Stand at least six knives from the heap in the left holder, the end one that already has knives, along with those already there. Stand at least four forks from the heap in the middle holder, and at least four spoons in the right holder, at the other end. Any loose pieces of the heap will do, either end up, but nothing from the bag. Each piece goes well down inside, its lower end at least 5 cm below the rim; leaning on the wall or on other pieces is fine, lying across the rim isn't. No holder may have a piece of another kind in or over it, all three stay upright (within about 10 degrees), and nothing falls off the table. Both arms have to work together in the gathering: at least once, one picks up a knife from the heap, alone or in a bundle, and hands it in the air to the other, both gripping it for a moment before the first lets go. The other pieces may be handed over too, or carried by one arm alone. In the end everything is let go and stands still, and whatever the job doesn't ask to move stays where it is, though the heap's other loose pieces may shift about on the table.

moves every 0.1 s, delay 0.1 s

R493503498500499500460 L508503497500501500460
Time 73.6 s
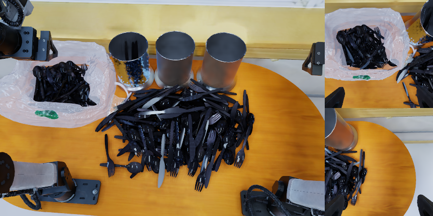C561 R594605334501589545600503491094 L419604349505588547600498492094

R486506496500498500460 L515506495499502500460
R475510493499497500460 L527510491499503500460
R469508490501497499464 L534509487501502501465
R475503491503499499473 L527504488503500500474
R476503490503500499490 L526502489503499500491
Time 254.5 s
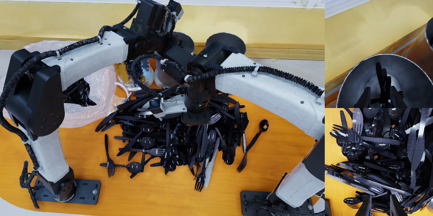C561 R515644319493600499495500600024 L506632387546563562580501440026

R484494508500500497500 L470441480499500500500
R484496509500501497500 L465442478499500501500
R485497509500501496500 L463447475499500501500
R485497510500502496500 L462455473498500502500
R486498510500502496500 L461460471497501503500
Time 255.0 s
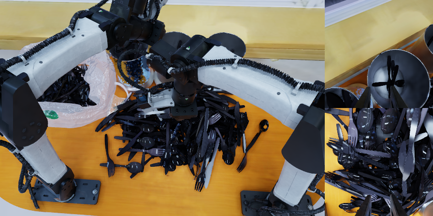C561 R507644324493600499493501600024 L494619383542566562583499444026

R487499510500503496500 L461461471497501503500
R488499509501503496500 L461462471498502503500
R488501509501502496500 L460463469498502502500
R488502509501502495500 L459464467498502502500
R489502510501502495500 L460466467498502502500
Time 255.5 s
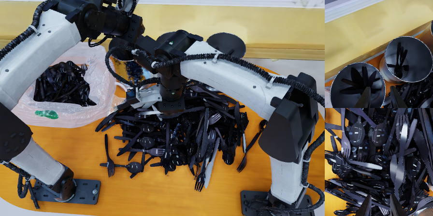C561 R499646328493600498492501600024 L478612378538570560585499448026

R490503510501503495500 L460468466498502503500
R491504509501503495500 L460471465498503503500
R492504508501503495500 L461473465498503503500
R492504508501502495500 L461475464498503502500
R492505508501502495500 L461477464498503502500
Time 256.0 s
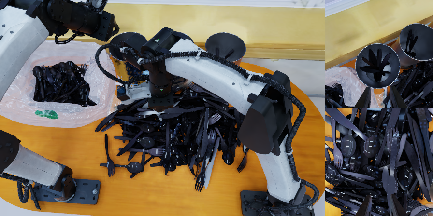C561 R493648332494600498492501600024 L461606372533574558587499451026

R493505508501502495500 L463479464498504502500
R494506507501502494500 L463482463498504503500
R494506506501503494500 L464484462498505503500
R495506505501503494500 L467486462498505502500
R500504503501503495500 L480486468499505501500
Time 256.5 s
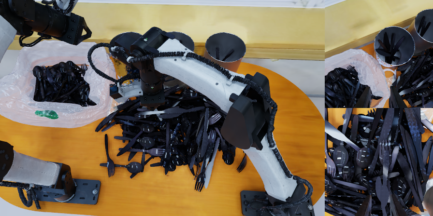C561 R487651336495600498491501600024 L443604365529578555589499455026

R502503502501503495500 L487489470500506501500
R503502502501503495500 L490491472500506501500
R501503503501502495500 L487492472500505501500
R501504503501502495500 L488494473499504501500
R502503502501502495500 L493497474498505500500
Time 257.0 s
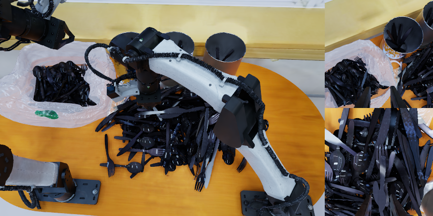C561 R486652337496600498491501600024 L435603362527579555589500455026

R504502500501502495500 L499498476498505500500
R504501500501502495500 L501498477499505500500
R504501500501502495500 L501499477499505500500
R503501501501502496500 L499499478499504500500
R504502501501503496500 L498499478499504500500
